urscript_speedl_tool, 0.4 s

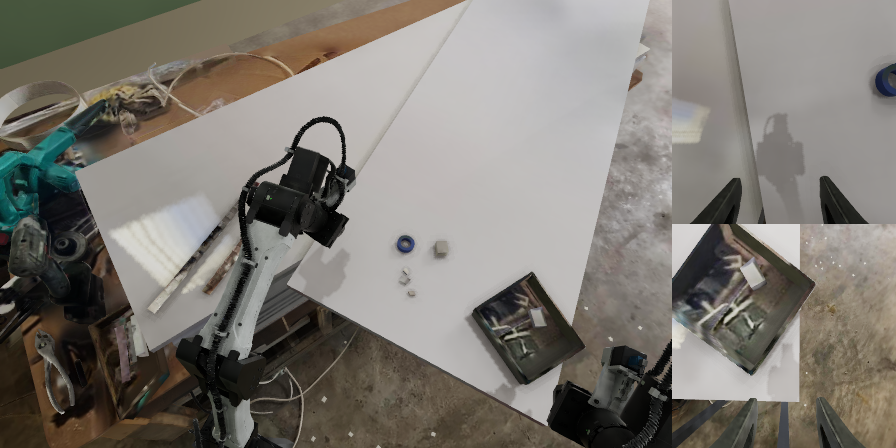R 370 644 59, 24 85 47, 88 1 -47, 42. L -14 674 395, 32 87 37, 77 -1 -63, 55. Camera 970, 0 86 50, 100 0 0

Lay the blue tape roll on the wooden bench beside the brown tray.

speedl(in_tool([0.000, 0.000, 0.000, 0.00, 0.00, 0.00]), a=5) # right
rq_move(140) # right
speedl(in_tool([0.039, 0.112, 0.024, -0.03, -0.01, 0.07]), a=5) # left
rq_move(104) # left
